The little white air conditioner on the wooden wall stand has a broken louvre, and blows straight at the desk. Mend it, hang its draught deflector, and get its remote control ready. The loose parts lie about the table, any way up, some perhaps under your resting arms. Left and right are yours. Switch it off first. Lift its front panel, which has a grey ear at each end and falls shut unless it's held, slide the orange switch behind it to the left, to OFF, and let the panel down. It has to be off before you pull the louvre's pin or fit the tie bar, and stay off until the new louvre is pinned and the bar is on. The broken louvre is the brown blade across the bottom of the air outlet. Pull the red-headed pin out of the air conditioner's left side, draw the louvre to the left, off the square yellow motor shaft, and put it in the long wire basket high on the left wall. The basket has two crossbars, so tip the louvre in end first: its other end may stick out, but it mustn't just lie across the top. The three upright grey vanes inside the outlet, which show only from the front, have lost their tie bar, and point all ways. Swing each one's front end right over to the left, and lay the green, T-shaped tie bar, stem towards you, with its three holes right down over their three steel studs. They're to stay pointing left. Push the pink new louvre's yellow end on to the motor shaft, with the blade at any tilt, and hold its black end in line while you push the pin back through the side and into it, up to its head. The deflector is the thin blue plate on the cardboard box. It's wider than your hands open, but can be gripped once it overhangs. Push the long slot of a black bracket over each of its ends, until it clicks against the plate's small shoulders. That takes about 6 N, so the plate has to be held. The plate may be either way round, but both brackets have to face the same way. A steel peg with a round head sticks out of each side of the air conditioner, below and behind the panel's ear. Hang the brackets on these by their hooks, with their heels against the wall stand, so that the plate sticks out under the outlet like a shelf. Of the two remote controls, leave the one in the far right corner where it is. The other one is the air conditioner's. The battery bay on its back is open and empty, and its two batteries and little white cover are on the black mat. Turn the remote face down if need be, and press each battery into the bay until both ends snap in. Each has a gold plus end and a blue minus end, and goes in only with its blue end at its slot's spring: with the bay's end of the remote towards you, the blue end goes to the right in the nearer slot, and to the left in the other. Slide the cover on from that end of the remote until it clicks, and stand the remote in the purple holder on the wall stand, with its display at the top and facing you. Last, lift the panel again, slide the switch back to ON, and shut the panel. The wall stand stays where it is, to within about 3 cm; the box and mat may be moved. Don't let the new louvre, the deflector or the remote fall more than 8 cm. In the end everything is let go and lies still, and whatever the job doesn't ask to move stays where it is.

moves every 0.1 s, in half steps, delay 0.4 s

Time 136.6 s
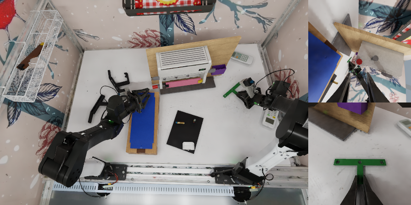C567 R596713346451564560577500564013 L479680337570521569495406534035

R501500499
R497468500
R493438499500500497500
R471426484493502493500
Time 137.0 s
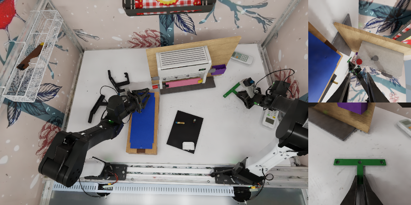C567 R596713346451564560577500564013 L479680337570521569495406534035

R451416470491504489500
R448432467490504490500
R442456453484508490500
R441478444479512491500
R433478437476514488500
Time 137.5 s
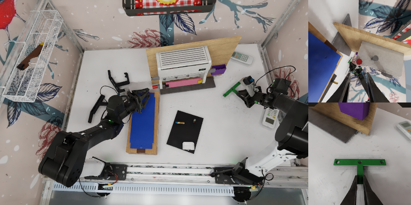C567 R593705346453567558577498564013 L479680337570521569495406534035

R433466439480516486500
R438460444484520485500
R442466442484522485500
R466484454487520490500
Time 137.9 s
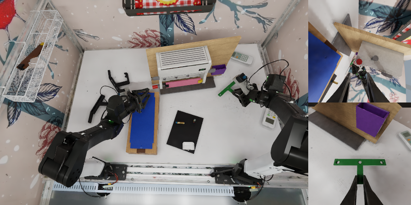C567 R581698340458573554577496564013 L479680337570521569495406534035

R471484455488524492500
R466480454490526493500
R452466449493528493500
R467470463497522494500
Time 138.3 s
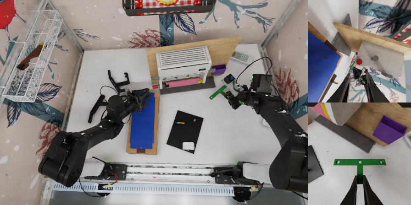C567 R569690334467579552579493561013 L479680337570521569495406534035

R462456461500530497500
R448442462504536498500
R420416460513542504500
R414392468521546509500
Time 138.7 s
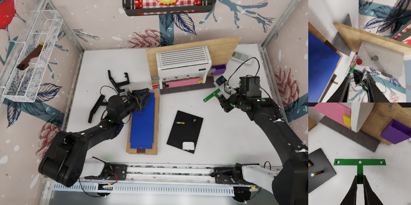C567 R560686328473581552582491557013 L479680337570521569495406534035

R433400489523552514500
R448418500522552515500
R456436505519550515500
R451448514520544516500
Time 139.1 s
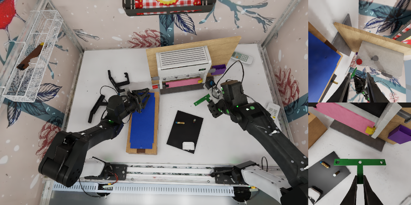C567 R545678321479581555587490549013 L479680337570521569495406534035

R443450520522540518500
R440448526525538521500
R461450526523532519500
R458454532523530519500
